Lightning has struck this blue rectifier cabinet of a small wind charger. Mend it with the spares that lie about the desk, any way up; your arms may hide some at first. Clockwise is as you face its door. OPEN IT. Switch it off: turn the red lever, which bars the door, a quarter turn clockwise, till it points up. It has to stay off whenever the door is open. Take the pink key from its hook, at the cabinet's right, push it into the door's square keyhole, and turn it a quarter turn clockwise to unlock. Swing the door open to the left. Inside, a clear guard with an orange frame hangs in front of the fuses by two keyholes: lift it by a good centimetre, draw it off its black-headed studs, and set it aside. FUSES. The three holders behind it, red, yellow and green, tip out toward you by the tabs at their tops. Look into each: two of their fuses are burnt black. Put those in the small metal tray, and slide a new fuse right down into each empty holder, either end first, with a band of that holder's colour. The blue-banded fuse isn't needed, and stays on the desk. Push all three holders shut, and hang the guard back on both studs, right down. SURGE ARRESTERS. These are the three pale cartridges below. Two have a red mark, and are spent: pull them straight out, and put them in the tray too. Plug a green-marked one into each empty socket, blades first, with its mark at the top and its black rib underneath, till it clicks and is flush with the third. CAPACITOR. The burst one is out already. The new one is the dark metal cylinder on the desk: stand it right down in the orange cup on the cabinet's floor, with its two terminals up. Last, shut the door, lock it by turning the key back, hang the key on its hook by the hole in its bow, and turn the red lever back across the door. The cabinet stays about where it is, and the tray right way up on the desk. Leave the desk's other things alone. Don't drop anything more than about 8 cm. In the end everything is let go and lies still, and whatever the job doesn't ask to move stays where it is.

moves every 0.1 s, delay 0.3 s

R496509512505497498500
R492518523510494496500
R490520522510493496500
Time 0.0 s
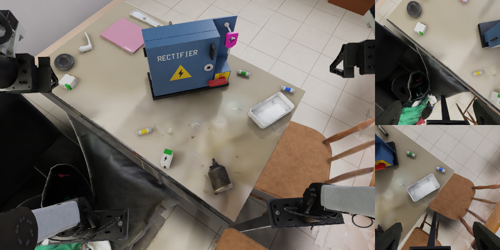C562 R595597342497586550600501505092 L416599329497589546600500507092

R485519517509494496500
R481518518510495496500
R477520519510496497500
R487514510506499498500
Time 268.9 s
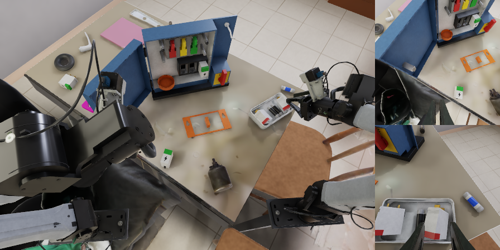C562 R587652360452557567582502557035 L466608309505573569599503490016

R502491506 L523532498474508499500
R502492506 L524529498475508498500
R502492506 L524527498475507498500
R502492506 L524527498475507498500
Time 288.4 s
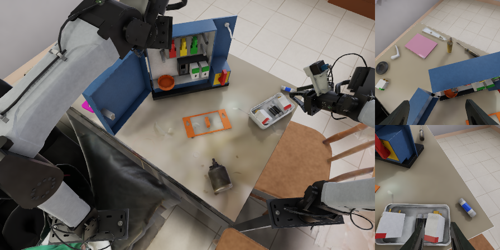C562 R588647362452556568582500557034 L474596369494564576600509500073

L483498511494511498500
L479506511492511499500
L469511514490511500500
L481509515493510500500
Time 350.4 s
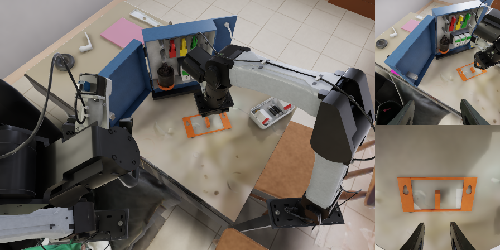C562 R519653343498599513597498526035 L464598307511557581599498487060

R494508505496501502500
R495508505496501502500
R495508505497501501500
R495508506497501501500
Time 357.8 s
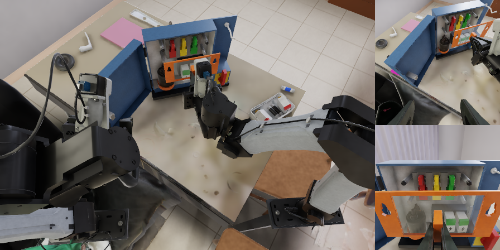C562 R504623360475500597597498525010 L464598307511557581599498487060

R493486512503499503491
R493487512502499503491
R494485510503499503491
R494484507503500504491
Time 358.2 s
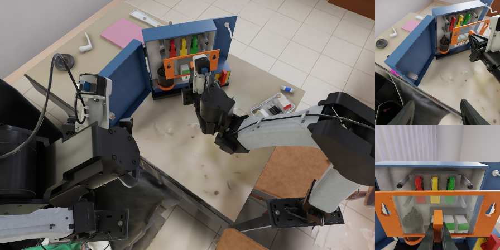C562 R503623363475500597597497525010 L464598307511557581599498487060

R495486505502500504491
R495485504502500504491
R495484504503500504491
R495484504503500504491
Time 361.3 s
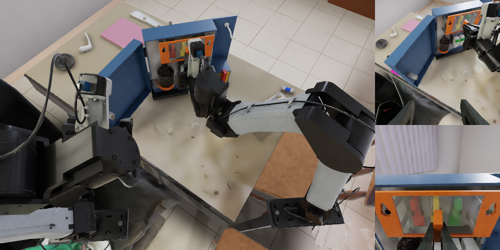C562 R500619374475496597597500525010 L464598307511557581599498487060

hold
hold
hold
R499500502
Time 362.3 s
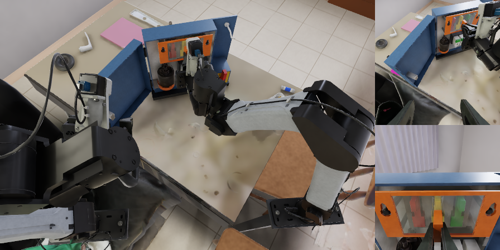C562 R499620375475497597597499525010 L464598307511557581599498487060

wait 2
R501502501
R501504501499500500491
R501506500498500500491
R501507500497500500491
R501507500497500500491
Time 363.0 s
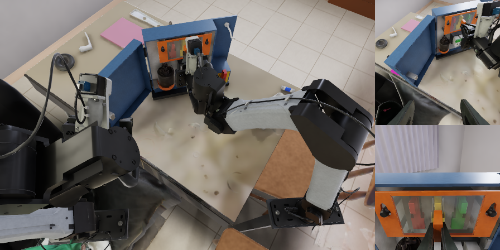C562 R498620377474497597597499525010 L464598307511557581599498487060

R501508500496501500491
R501507500497501500491
R502504500
R502504500498500500521
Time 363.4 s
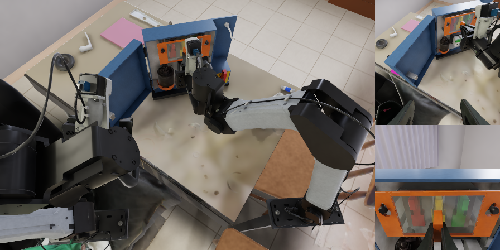C562 R498622377474499597597498526010 L464598307511557581599498487060

R501504500498500500521
R501503500499500500515
R501501500
R501502500
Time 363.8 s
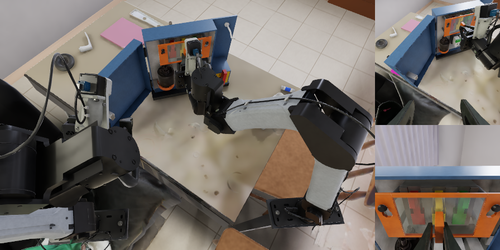C562 R498623377475500597597499525014 L464598307511557581599498487060

R501502500
R502502492
R502502484
R505502476
R508501471
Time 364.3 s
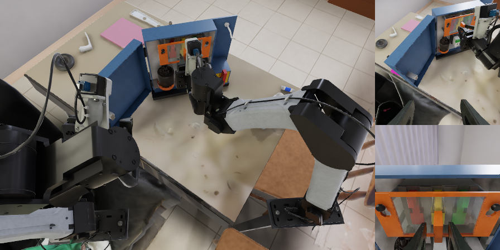C562 R498623377475501597597499525030 L464598307511557581599498487060

R509494475
R510490478
R510492480
R510495481
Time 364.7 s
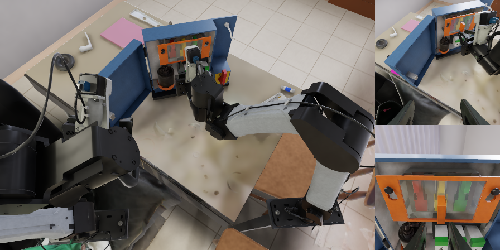C562 R499626372473503596596498527030 L464598307511557581599498487060

R509495482
R509495484
R509494484
R509494484
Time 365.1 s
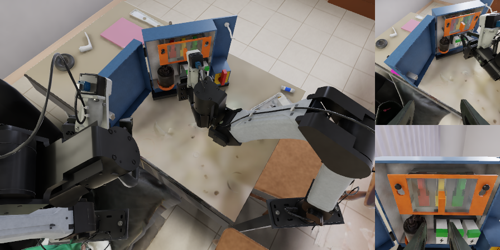C562 R500625368473502596596498527030 L464598307511557581599498487060

R509494485
R507495488
R507495490
R506496492
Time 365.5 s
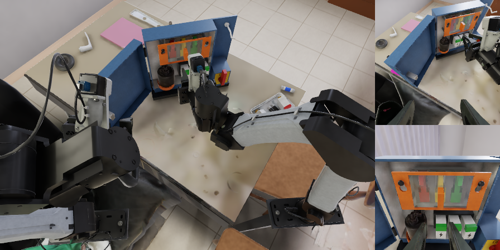C562 R501625365474502596596498526030 L464598307511557581599498487060

R506495492
R506495492
R506495492
R505495494
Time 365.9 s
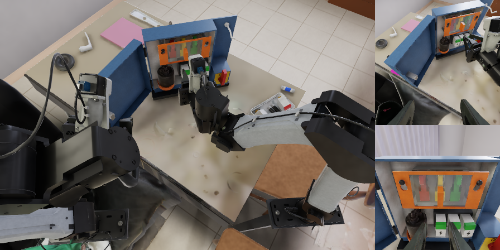C562 R501625364474502597597498526030 L464598307511557581599498487060

R503498497
hold
hold
hold
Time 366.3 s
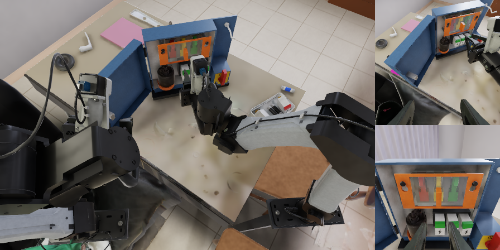C562 R502623362475501597597499526030 L464598307511557581599498487060

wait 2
R514497498496498499500 L507495503498505501500
R528495495493497497500 L513490506497510501500
R534489494493495499500 L517487507496513502500
R537486496493495501500 L517487508495518504500
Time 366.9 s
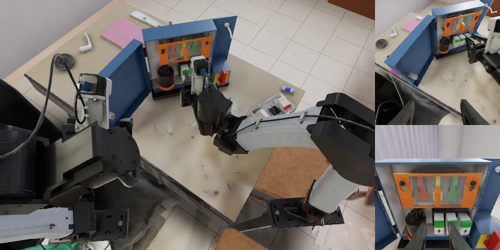C562 R503624362475502597597498525030 L464598307512557581599498487060

R536493494491493499500 L516489510495520505500
R531496494491493499500 L514491509495522505500
R530494493492492499500 L512492510495524505460
R531495492491492498500 L511492512494525505460
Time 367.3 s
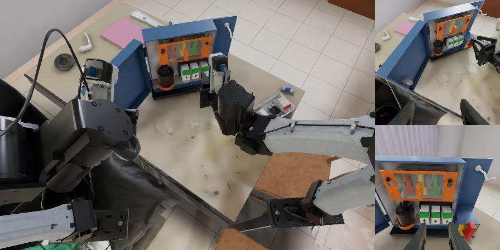C562 R516621359473512596596496527030 L467595311518559579598497479060

R530496492491492498500 L512492512495526504461
R529494492491492499500 L509493516495527502479
R530496491490491498500 L503494520496528501500
R528497491491491498500 L502493521497528500500
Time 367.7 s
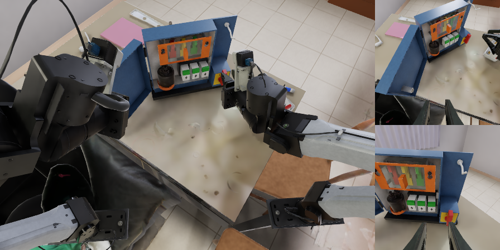C562 R529618356471522593595495531030 L467593316526564572594500466013

R525493491492490499500 L500494521499528500500
R524492491492490498500 L496496522499526499500
R525488492493489498500 L491495522500524499500
R524479493495489499500 L488495523502521498500
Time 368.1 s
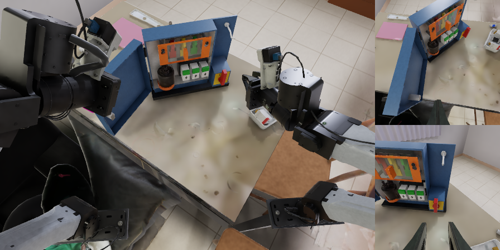C562 R543617352468533589594497534030 L463594326533571563588501453000

R524476492495488498500 L486496524503519497500
R523477492495487498500 L484497523503517497500
R519479493496487499500 L482497524504514497500
R516480493498487499500 L480498524505512497500
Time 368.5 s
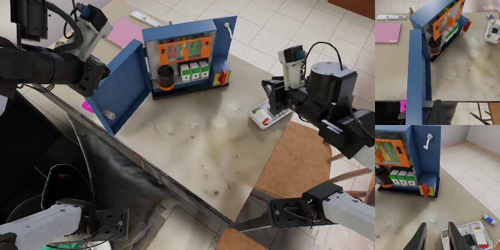C562 R556618349468546583593498537030 L455596335539574554581499442000

R514481493498487499500 L478499523505510498500
R511481495499488499500 L480506520505509498500
R507481497500489499500 L483513518505508497500
R501485500501491500500 L491510512504508497500
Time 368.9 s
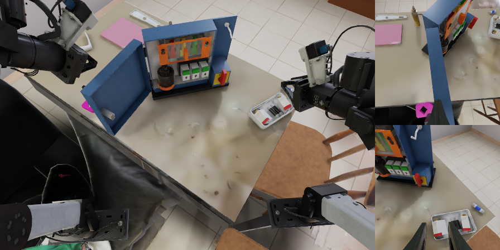C562 R567616346466554577591500541030 L445599344543575550577498437000

R498489502502492500500 L502518504501507496500
R496492502501494500500 L509522501501506496500
R497492502501496501500 L510523499500505496500
R497492503501497501500 L510512496500504496500
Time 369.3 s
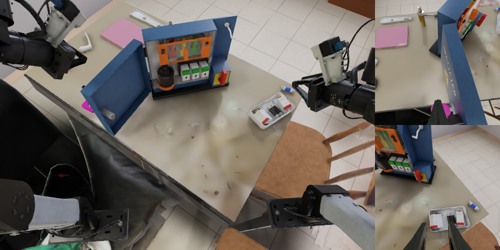C562 R571612344462556574589500546030 L438603350545573551575501434000

R498492503501497501500 L509506495502504497500
R499494503 L508504496503503497500
R499497502 L509506495502503497500
L509505496502503496500
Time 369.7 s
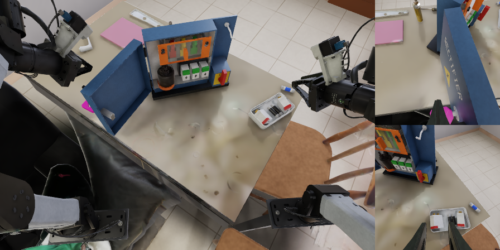C562 R570611344460555573588499548030 L438611351546574549574499433000

L509505496502503496500
L509505496502503496500
L509504495502503496500
L509502495501503496500
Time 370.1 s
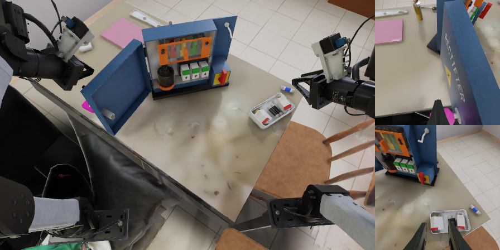C562 R570610344458554573587500550030 L438614350546574550574500433000

L509498496501503496500
L509496497502503497500
L509496497502503497500
L509496497502503496500
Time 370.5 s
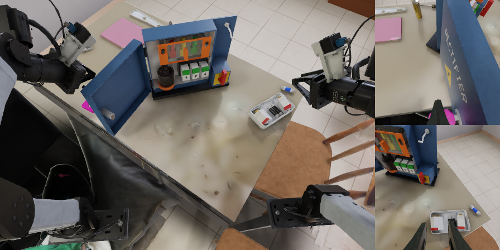C562 R570610344458554573587500550030 L438617350546574549574499433000

L509496497502503496500
L508496497501503497500
L506497498501502498500
L503499499
hold
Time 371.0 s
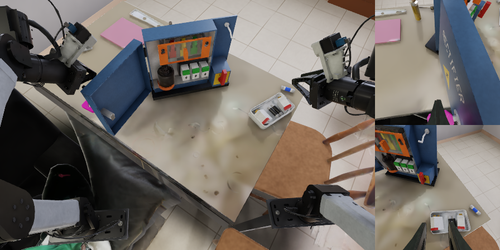C562 R570610344458554573587500550030 L440616350547573550573499432000

hold
hold
hold
L505501497
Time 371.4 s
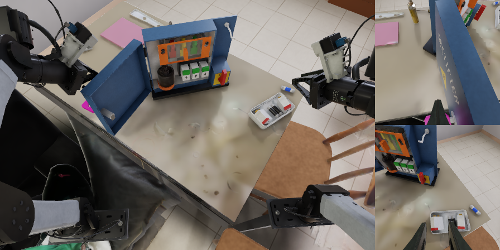C562 R570610344458554573587500550030 L441616349549572549572498431000

L511501493
L515500489500498500500
L514500489500497499500
L512501489499495500500
L514503488498496499500
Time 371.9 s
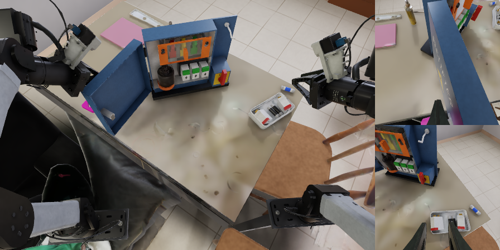C562 R570610344458554573587500550030 L444616348551571549571499429000

L521503485499494498500
L527503483499492497500
L531503482499490497500
L531503485498488496500
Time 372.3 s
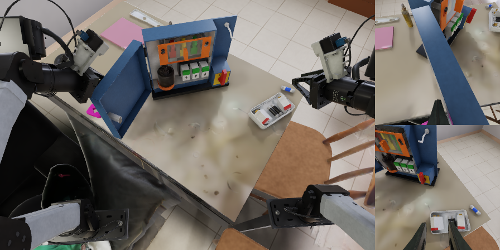C562 R570610344458554573587500550030 L449615344550569552571501430000

L530504490498487496500
L530505494498486496500
L530505499498485497500
L529505503499484497500
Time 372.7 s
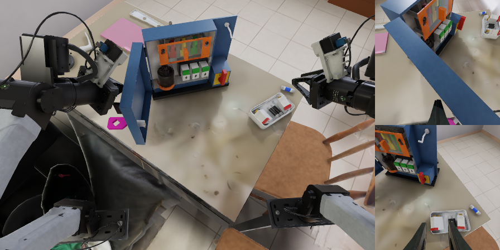C562 R570610344458554573587500550030 L462614338550565556573502432000

L527505508500483497500
L526506512500483498500
L526507518499483498500
L526508522500483499500
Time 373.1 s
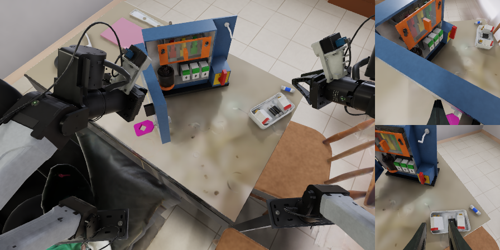C562 R570610344458554573587500550030 L474614335550562560576501436000

L525503527501483499500
L524497530503484498500
L523490536505484497500
L523487538507485497500
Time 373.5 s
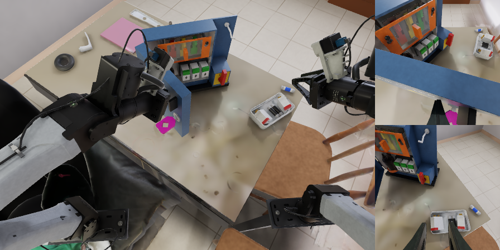C562 R570610344458554573587500550030 L488617337546561565582498443000

L520487541507485498500
L518487543507485498500
L513487547507485498500
L508487549507485498500
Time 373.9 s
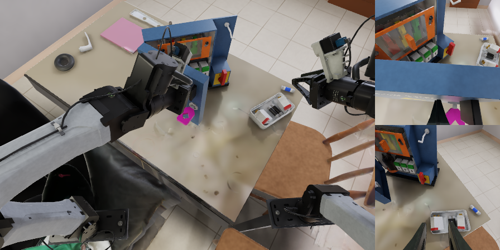C562 R570610344458554573587500550030 L498618345541558570587498450000

L501487538506487498500
L500487534506489498500
L499488534506489498500
L497489532506490499500
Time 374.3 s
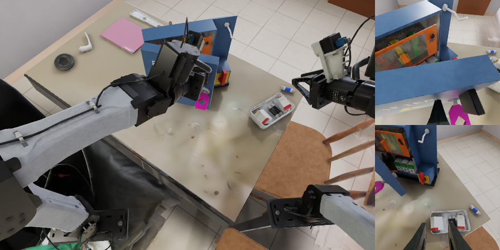C562 R570610344458554573587500550030 L505618355537555575590498457000

L494491531505490499500
L493490530504490500500
L493491529504490500500
L492491528504490500500
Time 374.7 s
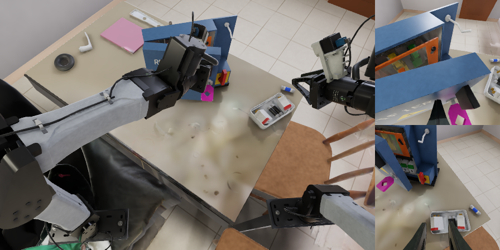C562 R570610344458554573587500550030 L508617361535552578592498460000

L491491526504491500500
L490491525504491499500
L490491525505491499500
L490491525505491500500
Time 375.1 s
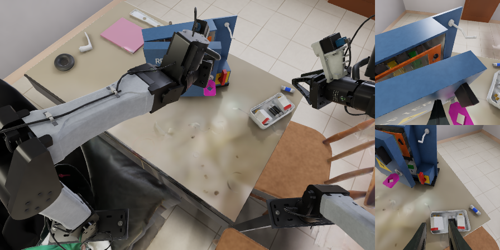C562 R570610344458554573587500550030 L509617365533551579593498462000

L490491526504491500500
L490492523504491500500
L489492520504491500500
L489492517503492501500
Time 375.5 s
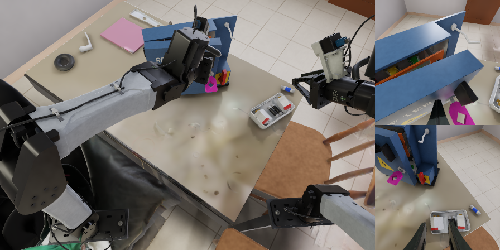C562 R570610344458554573587500550030 L509617368533550580593498464000

L489492517503492501500
L489492517503492501500
L489493516503492501500
L490495513502493501500
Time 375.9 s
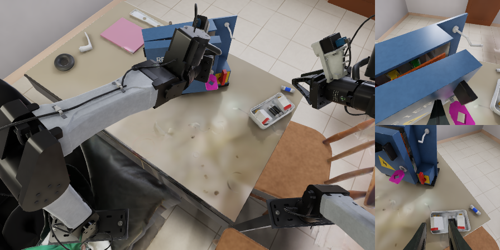C562 R570610344458554573587500550030 L509617369532549581593498464000

L492497508501495500500
L495499505501497500500
L497500502
L498501501
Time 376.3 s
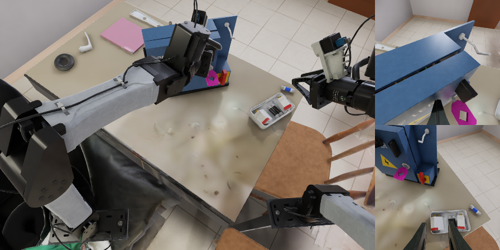C562 R570610344458554573587500550030 L508615372528547584595499469000

L498501501
R494500513503500498500 L502501491
R487501527506501496500 L506501480
R482504535506502495500 L509502471500500500500
R480510534505504495500 L507502463
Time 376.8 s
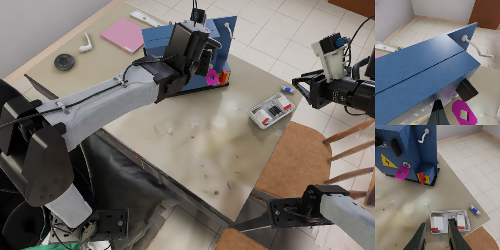C562 R570610345458554573587499550030 L507615373527547584595499470000

R479513533506506496500 L506500456
R479514530507506497500 L503497456499502499500
R477524524506507498527 L492494455498501499500
R474531519505508499527 L483495455497500499500
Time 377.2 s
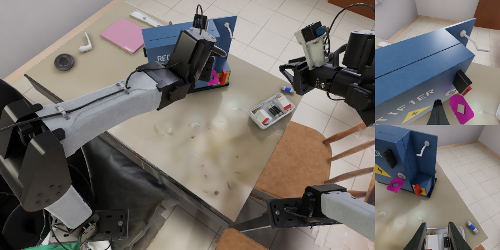C562 R562609357460548578585489551030 L508616368524547585596500473000

R472532515504508499512 L476494455497499499500
R485528509501507499500 L485495466
R484528503502508501500 L485497466497501499500
R478527500505508503500 L482502463496501500500
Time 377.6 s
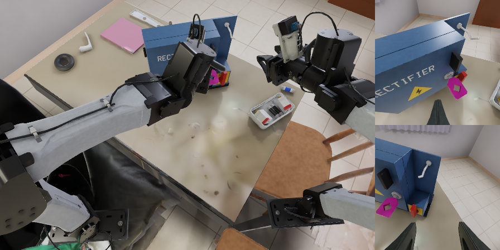C562 R552610367462536585586481547056 L504613357522548585597501475000

R469532497506507504500 L478501457496501500500
R483533497501507501500 L486498467
R486534491501508503500 L485498467498501499500
R483528485505508506500 L481503464496500500500
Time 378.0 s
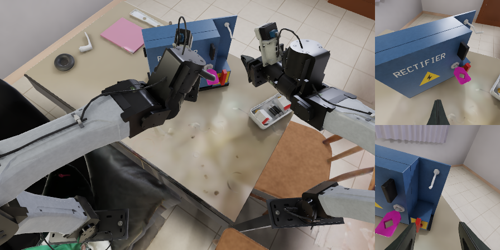C562 R542613369464526590588479542056 L496610348519550584598501478000

R476534479505507507500 L477502458495500500500
R488535485500507504500 L485500469497500498500
R495535481500508505500 L485500470
R495530475503508508500 L482504467496500500500
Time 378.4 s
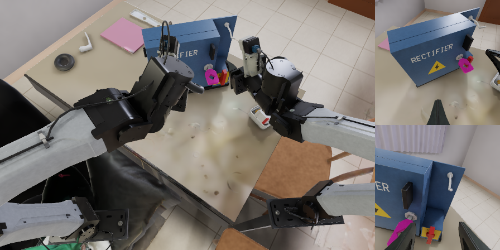C562 R532618367465514593591481537056 L489607339517552584598501480000

R490536467503506509500 L477503460496500501500
R498535477499506505500 L485500471
R503534481498506505500 L485498472499499498500
R504529481500506508500 L481500469497499499500
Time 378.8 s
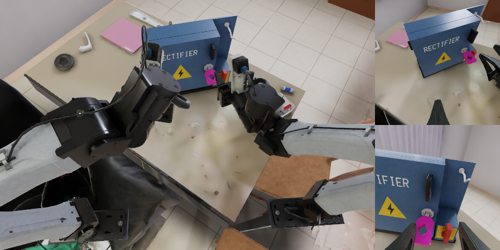C562 R526623361468503595594488532056 L482604330514554583598501482000

R501534478499505508500 L479496466497499498500
R503533483497504504500 L485491474500499495500
R505522497497504501500 L489489478500499494500
R506513506498503500500 L489493480500499496500
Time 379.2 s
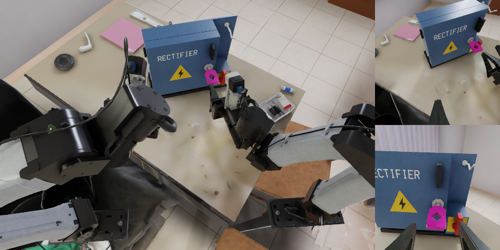C562 R523629355471496596596496529056 L474604321510557581599504484000

R503508509 L490494481499499496500
R501504511 L491493483500500495500
R499501510 L494494486500500495500
R498501506 L496496489500500496500
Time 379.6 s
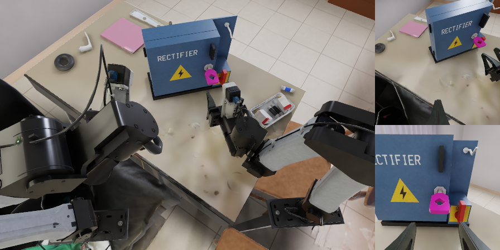C562 R523635354474497596596497526056 L469602314509558581599504487000

R498502502 L497497490500501496500
R498503500 L496498490499501497500
R498504500 L496498489
R499504500 L496498488499501497500
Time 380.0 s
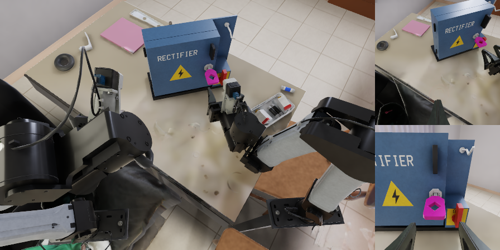C562 R523635357476497597597498524056 L466600311508557581599502489000

R499503500 L497499489500502497500
R499502500 L498499492500501497500
R499502499 L499499495
L500500495
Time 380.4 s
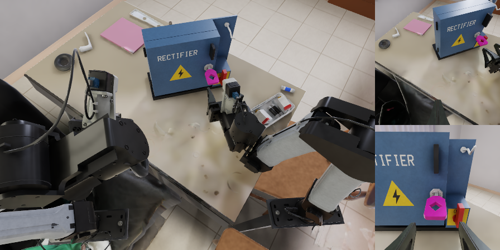C562 R523635357475497597597498525056 L465599309508558581599502489000

L501501495
L501502495499503499500
L500502497
L500502497
